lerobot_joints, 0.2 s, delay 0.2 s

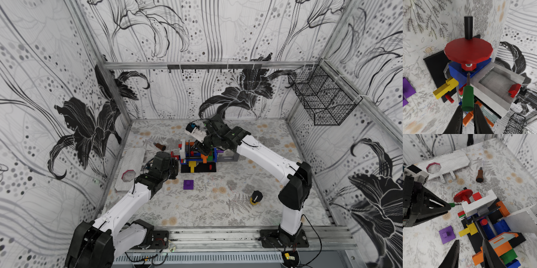R joints 45 109 107 -44 -14 -13, 335 85 255, 31 64 -70, 90 -44 0, 31. L joints -23 63 37 -14 0 -107, 307 183 151, 72 -27 -63, 66 2 75, 11. Camera -129 58 895, 64 0 -77, -1 -100 -1
{"right_j1.pos": 44.6, "right_j2.pos": 108.8, "right_j3.pos": 106.7, "right_j4.pos": -44.5, "right_j5.pos": -13.8, "right_j6.pos": -13.2, "right_grip.pos": 32, "left_j1.pos": -22.8, "left_j2.pos": 62.6, "left_j3.pos": 36.5, "left_j4.pos": -14.4, "left_j5.pos": -0.1, "left_j6.pos": -106.8, "left_grip.pos": 12}

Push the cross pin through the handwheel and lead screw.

{"right_j1.pos": 44.6, "right_j2.pos": 108.8, "right_j3.pos": 106.7, "right_j4.pos": -44.5, "right_j5.pos": -13.8, "right_j6.pos": -13.2, "right_grip.pos": 32, "left_j1.pos": -22.8, "left_j2.pos": 62.9, "left_j3.pos": 36.6, "left_j4.pos": -14.7, "left_j5.pos": -1.4, "left_j6.pos": -106.7, "left_grip.pos": 0}
